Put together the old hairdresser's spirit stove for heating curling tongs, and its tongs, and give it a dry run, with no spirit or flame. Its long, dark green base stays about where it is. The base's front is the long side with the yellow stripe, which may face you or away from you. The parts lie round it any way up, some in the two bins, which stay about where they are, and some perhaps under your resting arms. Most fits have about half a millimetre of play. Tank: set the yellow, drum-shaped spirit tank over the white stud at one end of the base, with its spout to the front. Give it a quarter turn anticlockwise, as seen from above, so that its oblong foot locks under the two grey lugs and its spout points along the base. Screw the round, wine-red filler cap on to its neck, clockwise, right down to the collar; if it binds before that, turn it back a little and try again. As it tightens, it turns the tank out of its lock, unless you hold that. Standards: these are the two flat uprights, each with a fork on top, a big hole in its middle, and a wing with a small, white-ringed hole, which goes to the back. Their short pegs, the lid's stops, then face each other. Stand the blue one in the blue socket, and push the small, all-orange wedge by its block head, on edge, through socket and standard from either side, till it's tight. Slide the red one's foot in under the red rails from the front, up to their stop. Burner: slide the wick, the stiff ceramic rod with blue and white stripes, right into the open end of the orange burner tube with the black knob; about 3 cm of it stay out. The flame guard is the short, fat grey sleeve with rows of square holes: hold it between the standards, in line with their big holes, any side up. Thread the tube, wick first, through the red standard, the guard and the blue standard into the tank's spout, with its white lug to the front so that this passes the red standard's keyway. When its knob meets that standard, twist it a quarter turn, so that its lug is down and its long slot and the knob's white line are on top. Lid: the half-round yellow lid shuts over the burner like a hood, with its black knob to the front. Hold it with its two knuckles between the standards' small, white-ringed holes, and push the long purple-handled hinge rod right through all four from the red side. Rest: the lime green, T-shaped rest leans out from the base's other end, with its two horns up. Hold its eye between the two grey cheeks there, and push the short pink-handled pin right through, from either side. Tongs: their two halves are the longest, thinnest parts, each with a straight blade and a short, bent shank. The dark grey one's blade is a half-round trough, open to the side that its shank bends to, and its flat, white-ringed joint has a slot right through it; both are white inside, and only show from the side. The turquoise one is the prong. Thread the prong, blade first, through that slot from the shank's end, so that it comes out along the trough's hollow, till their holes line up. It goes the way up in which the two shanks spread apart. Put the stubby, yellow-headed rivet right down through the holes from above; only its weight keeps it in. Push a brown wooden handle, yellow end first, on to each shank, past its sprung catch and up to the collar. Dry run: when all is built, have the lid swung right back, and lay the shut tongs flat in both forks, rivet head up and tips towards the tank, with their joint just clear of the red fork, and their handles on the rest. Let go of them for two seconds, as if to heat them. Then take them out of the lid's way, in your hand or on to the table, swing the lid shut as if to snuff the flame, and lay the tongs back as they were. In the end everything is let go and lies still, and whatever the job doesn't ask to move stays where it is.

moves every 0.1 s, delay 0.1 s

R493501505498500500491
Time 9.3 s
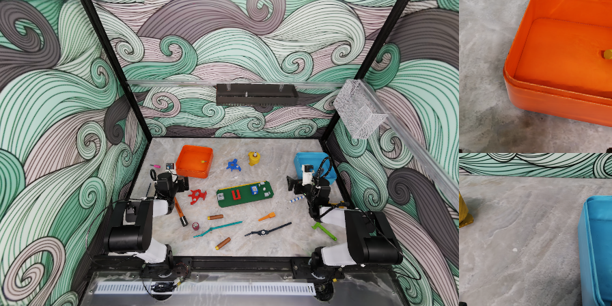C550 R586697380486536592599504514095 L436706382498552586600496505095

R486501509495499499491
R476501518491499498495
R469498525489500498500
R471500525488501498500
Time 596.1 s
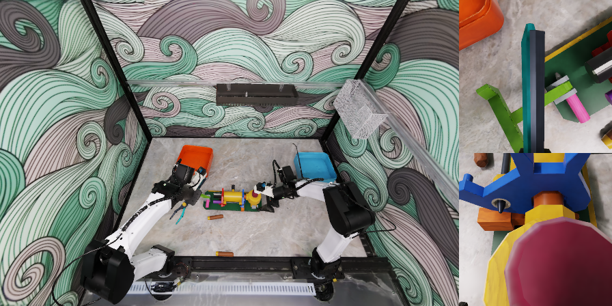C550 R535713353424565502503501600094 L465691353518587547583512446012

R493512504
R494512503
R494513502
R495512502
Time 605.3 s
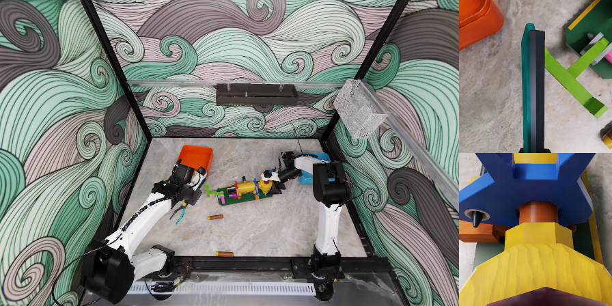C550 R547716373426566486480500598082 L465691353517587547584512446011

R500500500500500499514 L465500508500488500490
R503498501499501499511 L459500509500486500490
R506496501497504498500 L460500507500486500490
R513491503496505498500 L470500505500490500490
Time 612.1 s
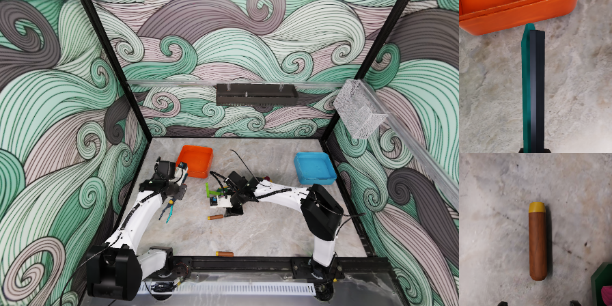C550 R496708337451587494486500599042 L446690357506587550594512467011

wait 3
R496507498
R493513498500499499500
R488520497
R485527498
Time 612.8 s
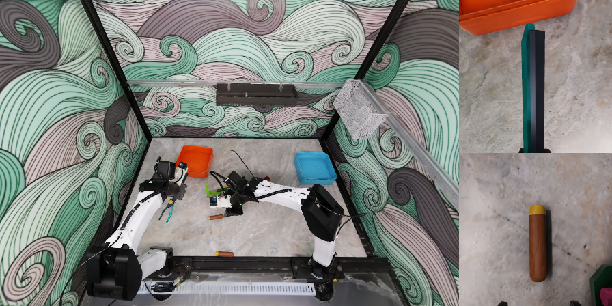C550 R496708336450587494485499599042 L446690357506587550594512467011

R487530499
R489530501
R491526502
R492524502
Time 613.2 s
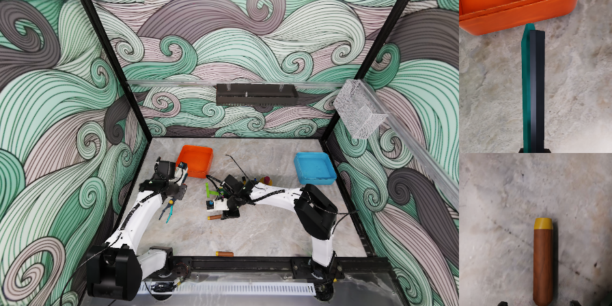C550 R492712335450586493483498599042 L446690357506587550594512467011

R494522502
R495522501498502498500
R495522501498502498500
R494523500498502498500
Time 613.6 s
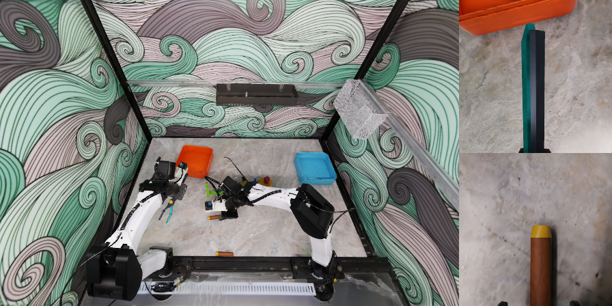C550 R491714336450586493483498599042 L446690357506587550594512467011

R495521500498502498500
R496519500499502498500
R496518500
R497517501499502498500
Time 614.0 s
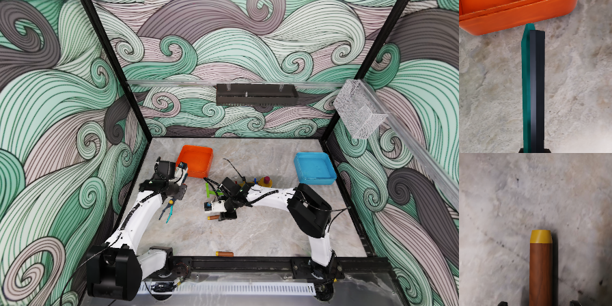C550 R489716335449586493483498599042 L446690357506587550594512467011

R499517501498502497500
R500517501498502497500
R500516501498502497500
R500516501498502497500
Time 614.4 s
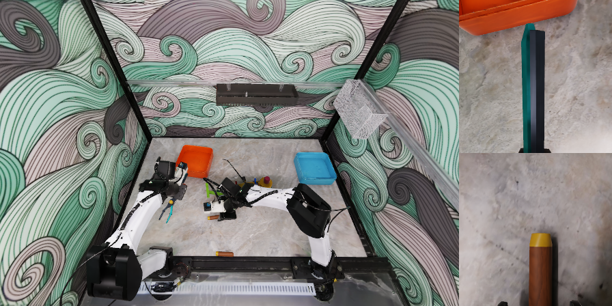C550 R489717335449586493483498599042 L446690357506587550594512467011

R500516501498502497500
R500513501499502498500
R499506502
R498500502
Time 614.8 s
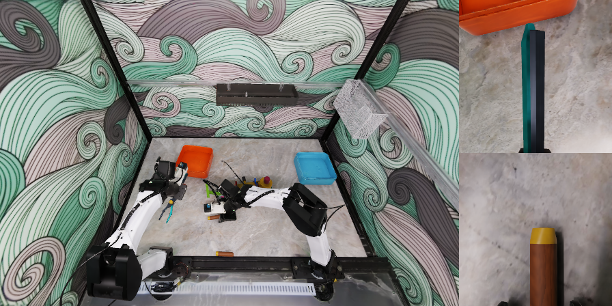C550 R489721335451587492484500599042 L446690357506587550594512467011

hold
hold
hold
hold
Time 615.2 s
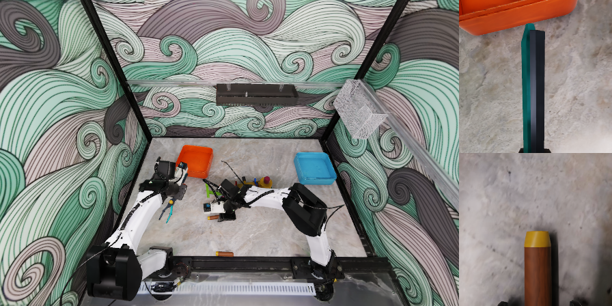C550 R489720336451587493485499599042 L446690357506587550594512467011

R500500499500499500460
R501500499500499500460
R501500499500499500480
R501500499500500500485
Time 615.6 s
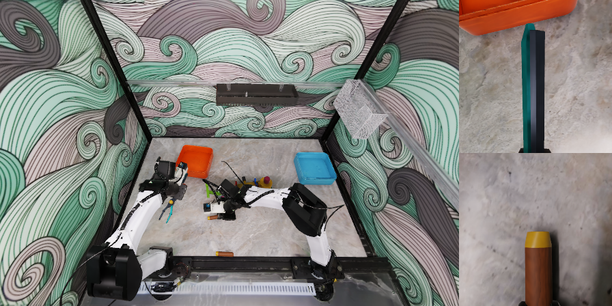C550 R489720336451587493485499599016 L446690357506587550594512467011

R500500499500500500485
R501500499500499500485
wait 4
R501497500 L501499501500498499490
R501493500 L501498501499495499490
R509485500499501500490 L502495503499489498490
R517478501 L503493505498483497490
R530475499499502499490 L503493504497480497490
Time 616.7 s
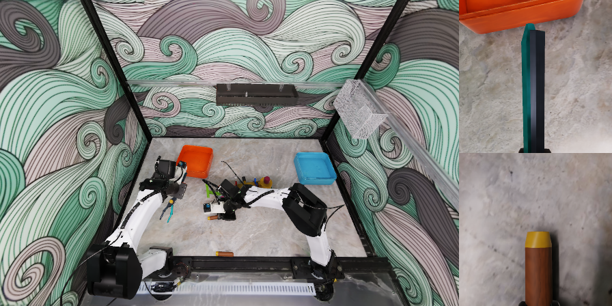C550 R490720335451587493485499599016 L446690358504587549596511473012

R539473500500503501490 L502495503497478497490
R539476501500503501490 L500497501497480497490
R540479501500503502490 L500499500496480497490
R540482500500503502490 L500498500496480497490
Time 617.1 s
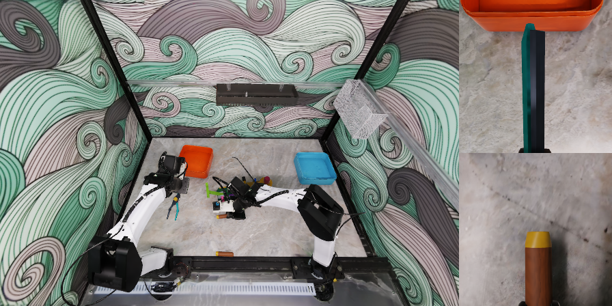C550 R501715335452588495488499599016 L448687360499588548599507489012

R542483499499503502490 L501498500496480498490
R542479500499504502490 L501499500497480498490
R540477502500504503490 L500500499497480498490
R540478500499504502490 L499500499496480498490
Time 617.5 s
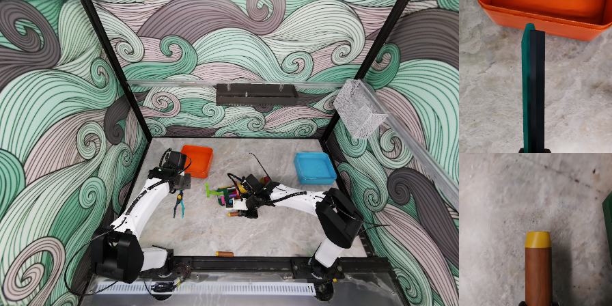C550 R515711337452588498494499600016 L449686362494589545600503507012

R539475502499506502490 L499500499496480498490
R537472503498508502490 L500500499496479498490
R533473503498508502490 L500501498496481499490
R519468506497511502490 L500501498496479499490
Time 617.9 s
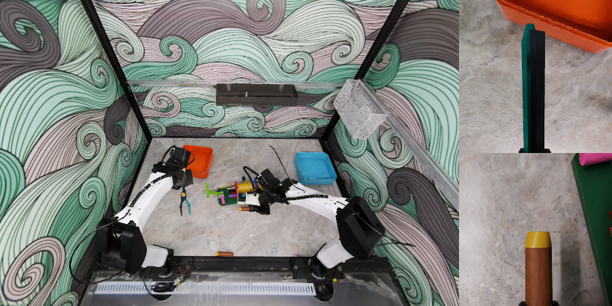C550 R527704340451587504503497600016 L450686363490590541597500525012

R507464509496513502490 L500501498495477499490
R499468508497511502490 L499501496496481499490
R485468512498511502490 L498502495496481499490
R476474511498511501490 L498503494495481500490
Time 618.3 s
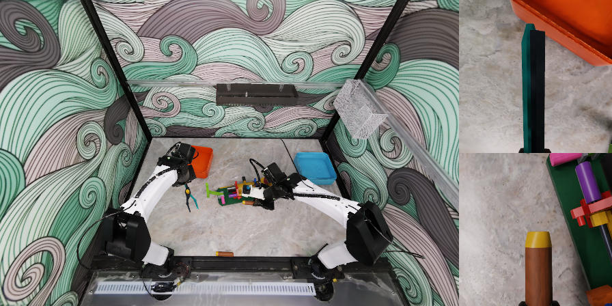C550 R529696343450586508512498599016 L451685365486592537591497542012

R469475513498511501490 L499502495495482500490
R463481513498510500490 L500503496495481500490
R465487512498510499490 L499503494494480500490
R468490511498509499490 L498503494494481500490
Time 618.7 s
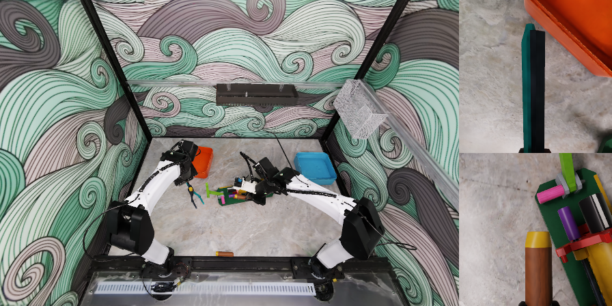C550 R519690346449586510518499598016 L451685367483593532582495557012

R473492511499508500490 L499504494494481500490
R478493511499507500490 L498505492494481500490
R482493510500506500490 L499504491494482501490
R487493508500505500490 L498504491494487502490
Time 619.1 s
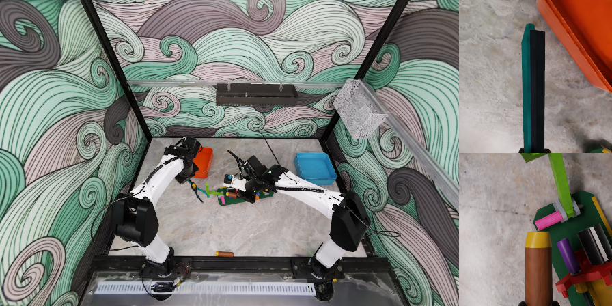C550 R510689348451586511522500597016 L452685368482595527570493571012

R490493507500504500490 L499504491494484501490
R490493507500503500490 L499505492493480500490
R492494507 L499506494492476499490
R494494505 L500508493491474499490
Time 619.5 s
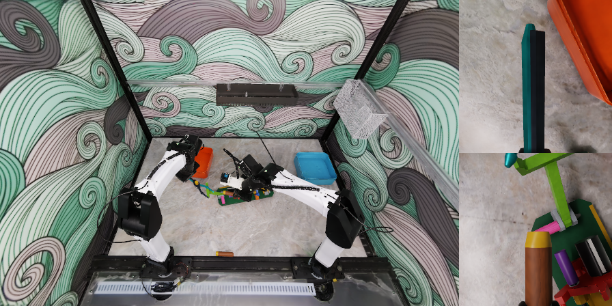C550 R507689349451586512524500597016 L453685370480595522558493581012

R497495504 L500510491491474498490
R497494504 L500510488491475498490
R497494504 L500509486491479498490
R497494504 L500508485491483499490
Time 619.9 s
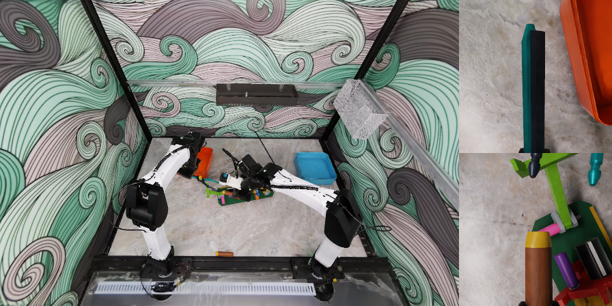C550 R507689349451587512524500597016 L454686373480597516538493592012

R497495504 L498507485492489500490
R499497502 L497506484492493501490
L496505484493496502490
L496505485493497502490
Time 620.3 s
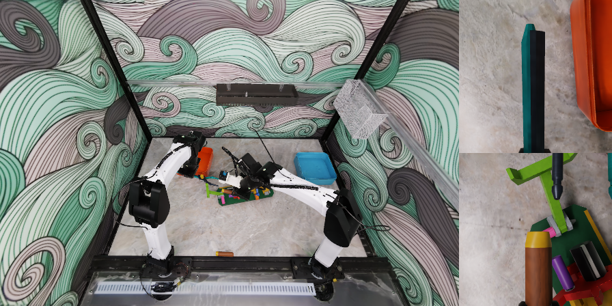C550 R506687350451586513526500597016 L455687373481597513528493596011

L496505486493498502490
L496505486493499502490
L497505487493499502490
L497504490495499501490
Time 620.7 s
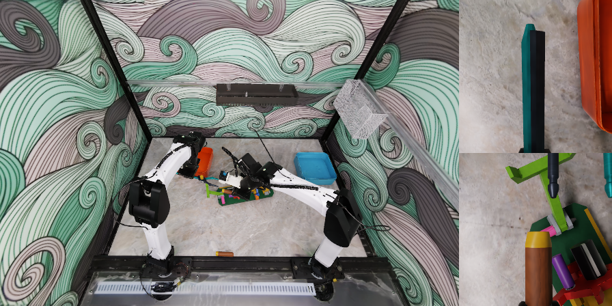C550 R506688350451586513526500597016 L454687371480597510527496596011

L498503493496500501490
L499502496
L500502498
hold
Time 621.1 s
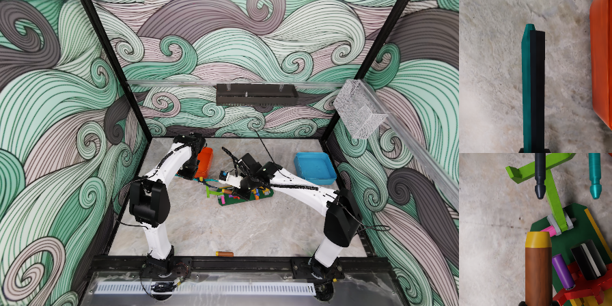C550 R506688350451586513526500597016 L454688369479598506526499597011

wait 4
R497499501
R495497502501500499490
R493496502
R493497503500501498490
R494498502499501497490
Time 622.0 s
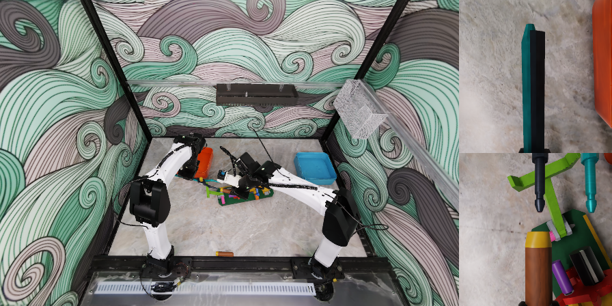C550 R504686350451586514525499597016 L454688369479598506526500597011

R495499503499502496490
R498501501499501497490
R501502500
R503503500
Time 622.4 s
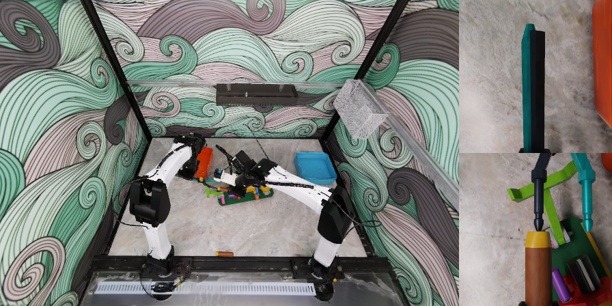C550 R501685351453587514525498597016 L454688369479598506526500597011

R503503500
R502502501
R501502501
R501502501
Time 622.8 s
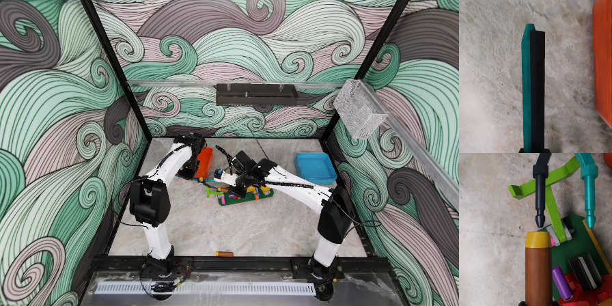C550 R502685351453587513525499597016 L454688369479598506526500597011

hold
hold
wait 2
R499500501500501500506
R498500500
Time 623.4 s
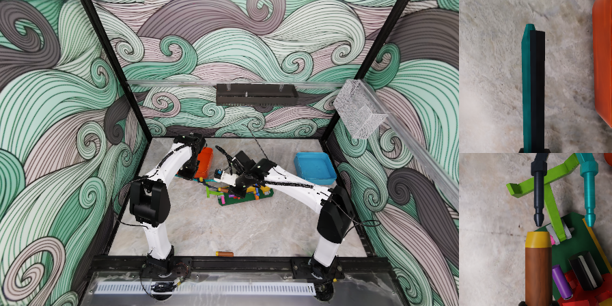C550 R502686351454588513526499597016 L454688369479598506526500597012

R496501500
R495501500
R492500500
R491500500
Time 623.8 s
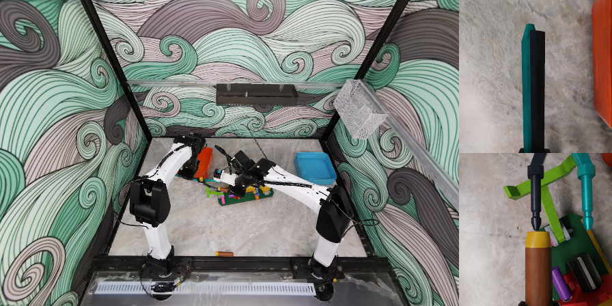C550 R501686352454588514527499596017 L454688369479598506526500597012

R493500500
R493501500
R493500500
R493500500
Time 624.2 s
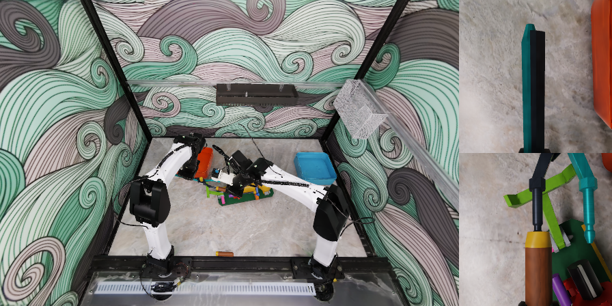C550 R499686352454588514527499596017 L454688369479598506526500597012

R492500500
R492501500
R492500500
R493500500
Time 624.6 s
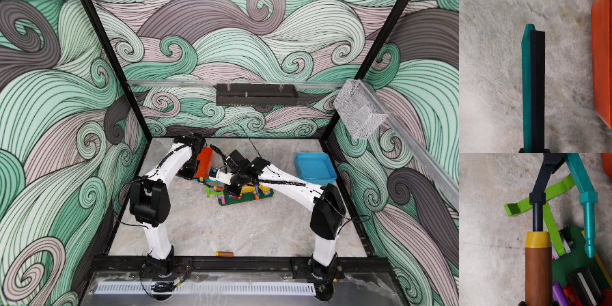C550 R497686353454588514527499596017 L454688369479598506526500597012

R494500500
R496500499
R497500499
hold
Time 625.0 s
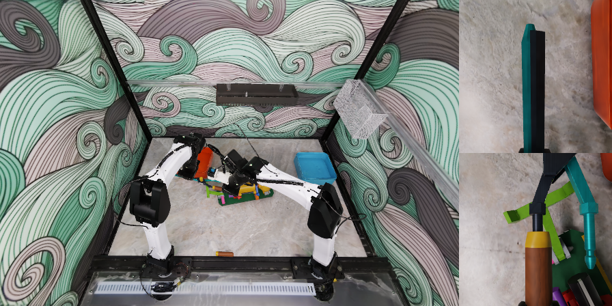C550 R495686353454588514527499596017 L454688369479598506526500597012

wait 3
R491495502501499503490 L506500498500500498490
R484491505503499506490 L512502497499501495490
R478487506505498509490 L517502496498501493490
R473482507506497512490 L521502495498501491490
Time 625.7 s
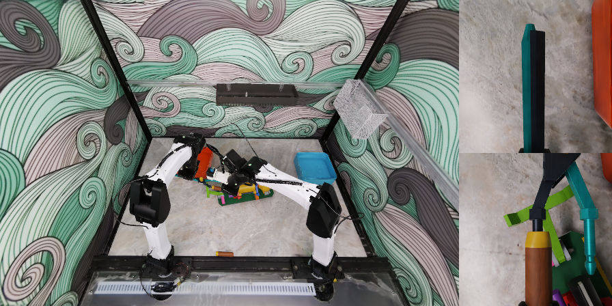C550 R495686353454588514527499596016 L454688369479598506526500597012

R467478509508496514490 L525502495498502489490
R462474511509496517490 L529502494498502487490
R463474510508496516490 L527502494498502488490
R464474510508496516490 L527501495498502488490
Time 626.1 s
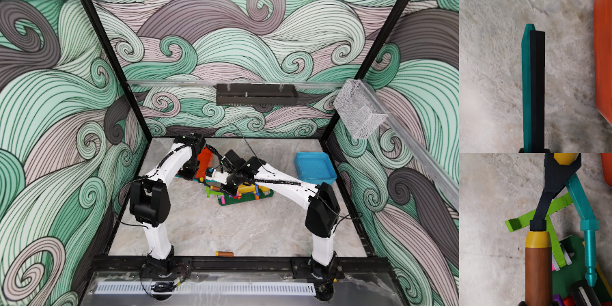C550 R493686353454588514526499596016 L454689369480598505526500596012

R471478510507497513490 L521501497499501491490
R477482509506498511490 L517500498499501492490
R481485508505499510490 L513500499500501494490
R483487508505499509490 L511500499500500495490
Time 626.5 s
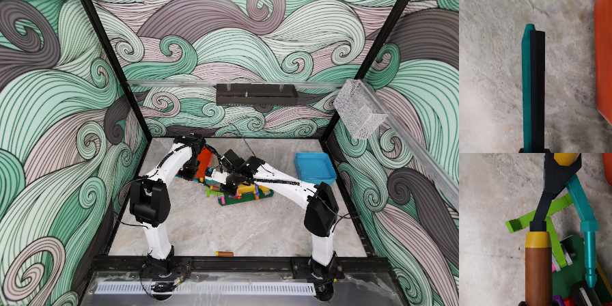C550 R493686353455588513526499596016 L454689369479598505526501596012

R486489507504499507490 L509499500500500496490
R488491507503499506490 L507499500500500497490
R491492506503500505490 L505499501
R493494505502500504490 L503499501501500499490
R495496504502500503490 L501498502
R496496504502500503490 L500498502
R496496504502500503490 L501498501
R496496504502500503490 L502499501
R496496504502500503490 L503498501
R496496504502500503490 L502499501
R496497504502500502490 L502498501
R496497504 L503498501
R497497504 L502498501
R497497504 L502498501
R497497504 L501498501
R496497503 L501498501
R496497502 L501498501
R497497502 L501498501
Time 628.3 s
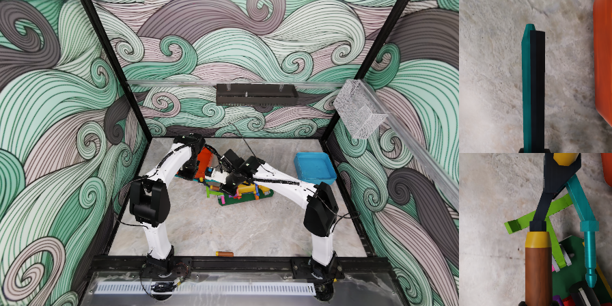C550 R493686354455588514527499596016 L454689369480598505526500597012

R498497502
R498497502
R498497501
R498498501
R498498501
R498498501
R498498500
R498498500
R499498501
R499498501
R499498501
R498498500
R498499500
R499499500500500501516
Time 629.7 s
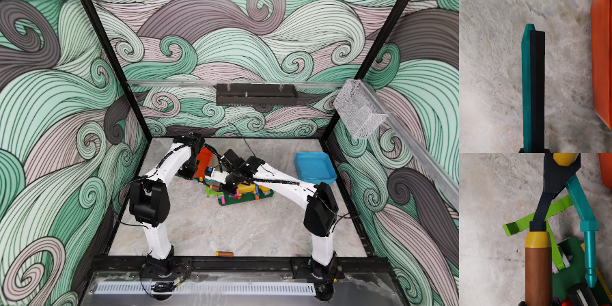C550 R492686354454588514527498596016 L454689370480598506526500596011

R499498501500500501516
R499499500500500501513
R508506492496500496500 L496499500500499503490
R513512489494500493500 L494499500501499504490
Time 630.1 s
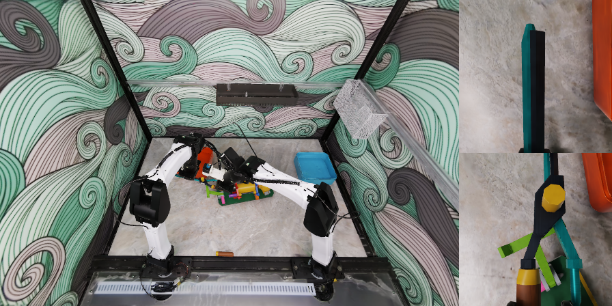C550 R488682357448583519527495596031 L456689369483598505527500596012

R514512490494500493500 L494499500501499504490
R516508489494500493500 L494499501501500504490
R516504489495500493500 L495499501501500503490
R519492488496500494500 L496500501
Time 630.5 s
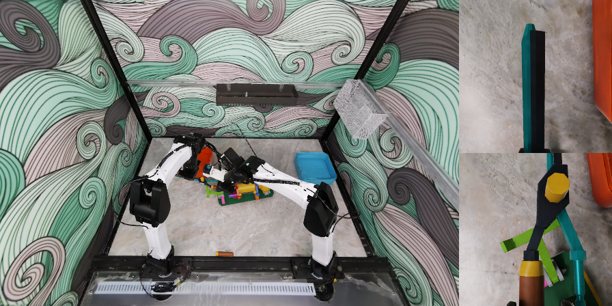C550 R490684356450585517526497596031 L455689369482598505526500596012

R522480489498500496500 L498500500
R522473490499500497500
R521469492
R517475494
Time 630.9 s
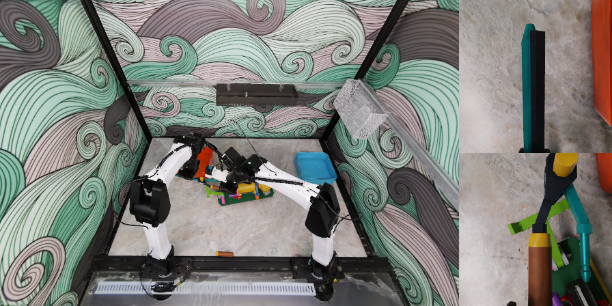C550 R493681354453587515526498596031 L454689369480598506526500596012

R514486495
R512494495
R510496496
R509495496
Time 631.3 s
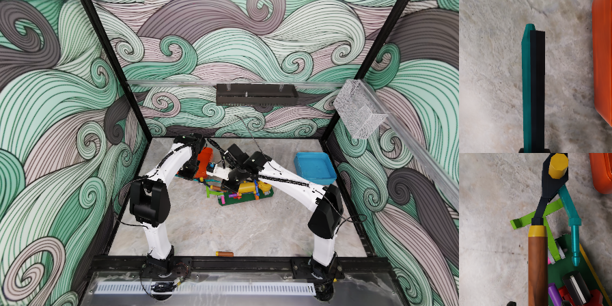C550 R495677353453587515526498596031 L454689369480598506526500596012

R509495497
R507494497
R505494498
R503496499
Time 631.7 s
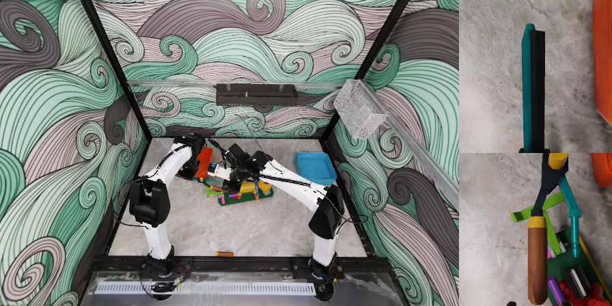C550 R497677352454588514526498596031 L454689369480598506526500596012

hold
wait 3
R505503498
R511505495
R522510487500498500500
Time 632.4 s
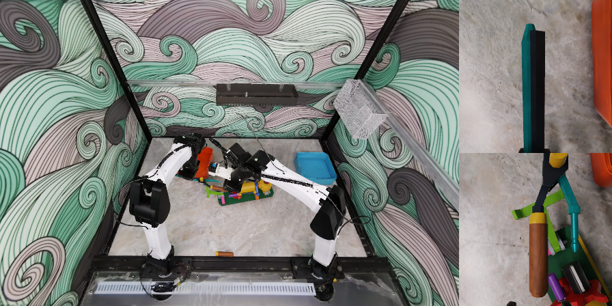C550 R498676352454588515526498596031 L454689369480598506526500596012

R529516481
R524515484500497501500
R520516482500496502500
R517519480501495502500
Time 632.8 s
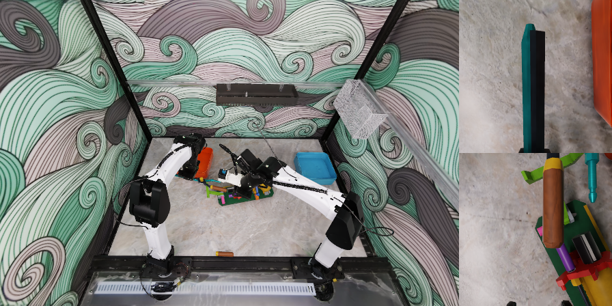C550 R508678346455588513525498597031 L454689369480598506526499596012

R519524476500495501500
R516525472500495501500
R512524470500494502500
R509525469500494502500
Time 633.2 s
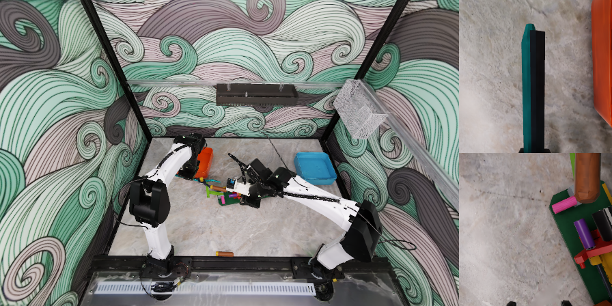C550 R516684338454588512522498598031 L454689369480598506526499596011

R504527466500493502500
R500528464500493502500
R498528465499494502500
R494528465499495502500
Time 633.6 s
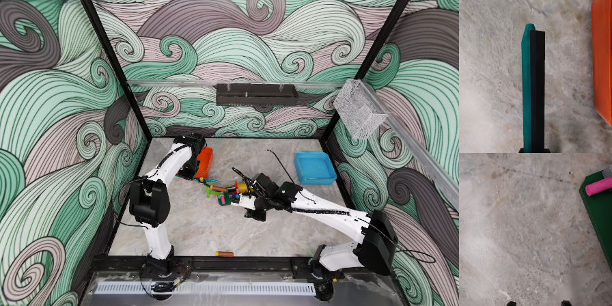C550 R519691327453588509515498599031 L454689369480598506526499596011

R490528466499496502500
R488527468499497502500
R486524474
R485519482500501501500
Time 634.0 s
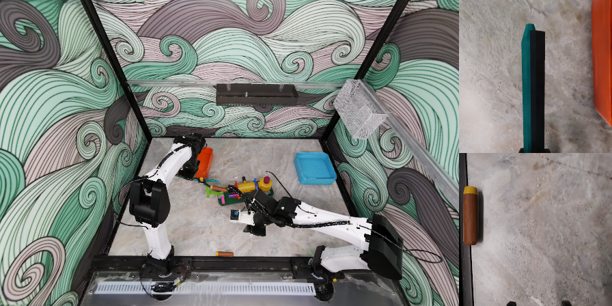C550 R517698315451587503507500600031 L454689369480598506526499596011

R485516487
R488517491
R492520492500503498500
R495521494499503497500
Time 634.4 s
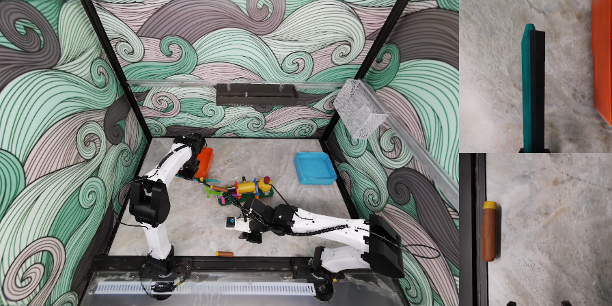C550 R512699310448585503505499600031 L454689369480598506526499596011

R496521495499502496500
R496520496499502496500
R495520495499502496500
R495519495500502497500
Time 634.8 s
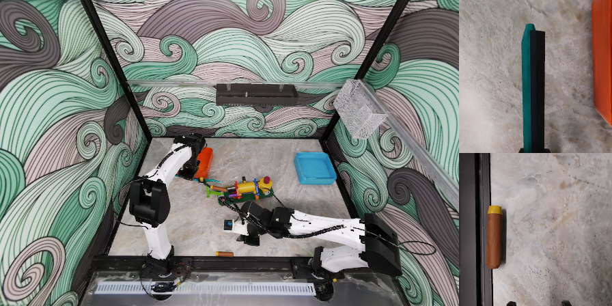C550 R510700308448585503505499600031 L455689369480598506526499596011

R495517496500502497500
R497516498500502497500
R499516500500502497500
R500515500500502497500
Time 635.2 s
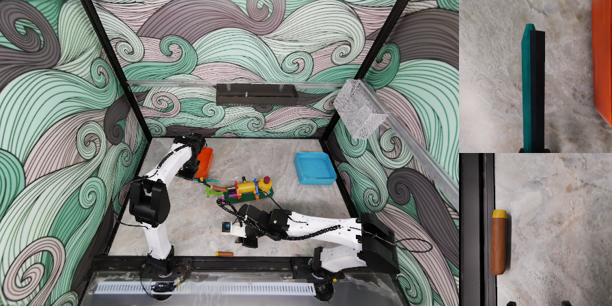C550 R509701307448585503504499600031 L455689369480598506526499596011

R501514500500502497500
R501514500500502497500
R501514500500502497500
R502514499499502497500
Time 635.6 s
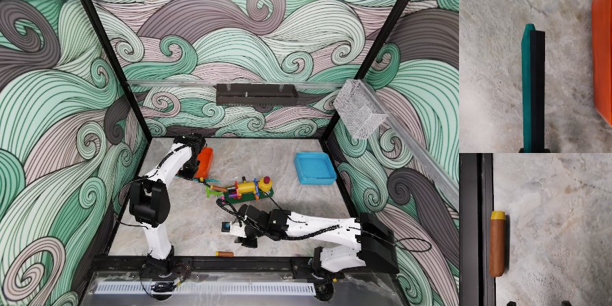C550 R508702307448585503505499600031 L455689369480598506526499596011

R502510499
R501505500
hold
hold
